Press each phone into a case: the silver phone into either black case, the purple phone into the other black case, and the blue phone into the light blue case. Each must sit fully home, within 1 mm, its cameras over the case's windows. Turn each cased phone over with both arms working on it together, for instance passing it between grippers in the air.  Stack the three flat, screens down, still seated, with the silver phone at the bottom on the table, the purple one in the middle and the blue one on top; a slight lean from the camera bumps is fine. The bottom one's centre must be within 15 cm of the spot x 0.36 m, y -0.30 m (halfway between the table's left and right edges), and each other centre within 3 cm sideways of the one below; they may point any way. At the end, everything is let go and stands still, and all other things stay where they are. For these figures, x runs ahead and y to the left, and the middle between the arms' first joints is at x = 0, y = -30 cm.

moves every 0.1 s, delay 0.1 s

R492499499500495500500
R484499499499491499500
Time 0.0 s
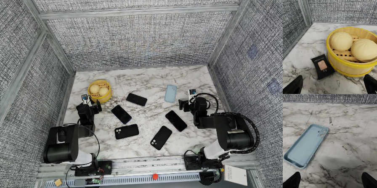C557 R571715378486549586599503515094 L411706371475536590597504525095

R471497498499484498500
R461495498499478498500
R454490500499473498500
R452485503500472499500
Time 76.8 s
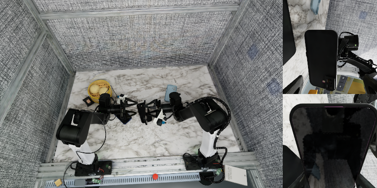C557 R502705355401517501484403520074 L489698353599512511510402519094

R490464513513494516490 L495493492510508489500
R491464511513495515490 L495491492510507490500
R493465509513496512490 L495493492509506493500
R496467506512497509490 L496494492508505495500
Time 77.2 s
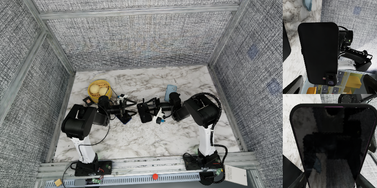C557 R500704357400508499492402518074 L488697353600503507502401516094

R497470505511497508490 L497496493507504497500
R497473505510498507490 L497500494506503498500
R497474506509498506490 L496503495505503499500
R498479505508499505490 L497503496504502499500
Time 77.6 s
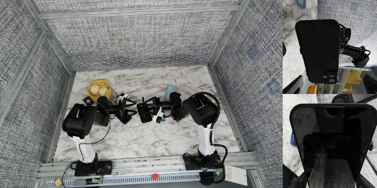C557 R499700358400504497496401514074 L488695352600501505501401512094

R499486503506499503490 L498501498504501499500
R500492501504500502490 L499500498503501499500
R500496501
R500497501
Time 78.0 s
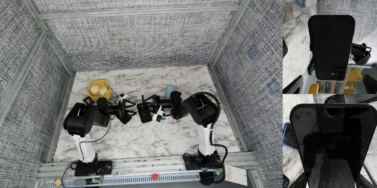C557 R499696358400501496499400509074 L488696351600500503500400509094

hold
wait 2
L507501500500499501500
L514502499501498501500
L520502499501497501500
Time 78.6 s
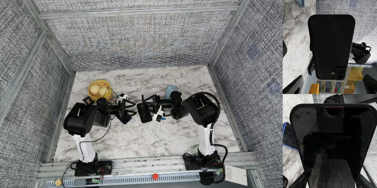C557 R499696358400501496499400509074 L488696351600500503500400508094

L522502499502497501500
L519502501502496500500
L515502503502495500500
L512501504502495500500
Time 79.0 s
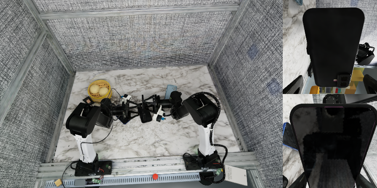C557 R499696358400501496499400509074 L494696350600501504500400508094

L511499504502496500500
L511498504502497500500
L512498504502498500500
L513498504502498500500
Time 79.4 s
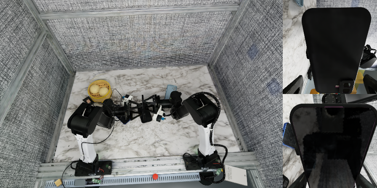C557 R499697358400501496499400509074 L497697349600501505500400508094

L510498505503498500500
L508497506503498500500
L505497507503498500500
L505497507503498500500
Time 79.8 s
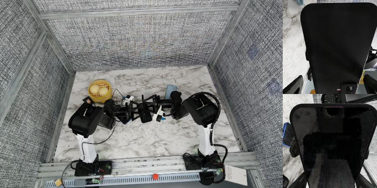C557 R499696358400501496499400509074 L498697349600501506501400508094

L505497506503498500500
L505497506
L504497505
L503498503
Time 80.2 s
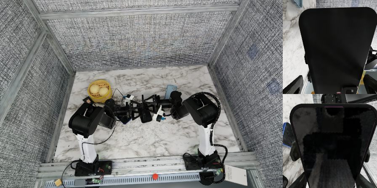C557 R499696358400501496499400509074 L499697350600501507501400506094

hold
hold
hold
hold
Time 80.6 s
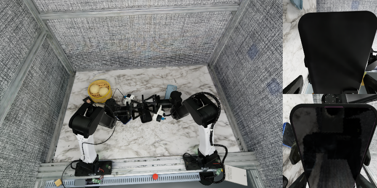C557 R499696358400501496499400509074 L499697351600502508501400506094

hold
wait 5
L500499499500501500466
L500499500500501500466
L500499499500501500482
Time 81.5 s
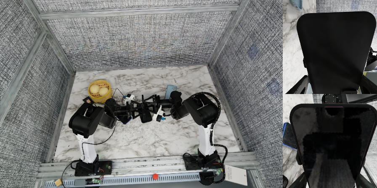C557 R499696358400501496499400509074 L499696351600501507501400505074

L499501499499501500487
L499501499499501500487
L499501499499501500487
hold
hold
L500501498
L500501498
L500501498
hold
L500501498
L500501498
L500501498
hold
L500501498
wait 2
R500500500501500500522
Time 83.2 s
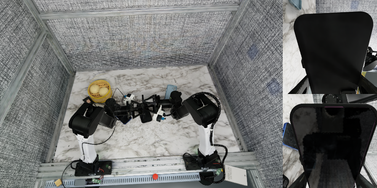C557 R499696358400501496499400510074 L499696351600501507501400506074

R500500500501500500522
R500501500500500500516
R500505500497500499500 L500499504501497500490
R500506500497500498500 L500499504501497500490
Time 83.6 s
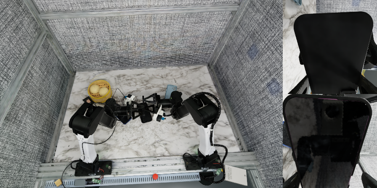C557 R499695358400500496500400506094 L499697350600501504501400507074

R500505500497500498500 L500499504501497500490
R513505500497500498500 L499499504501497500490
R527505499497500498500 L499499504501497500490
R537507490493504495500 L494500504501497502490
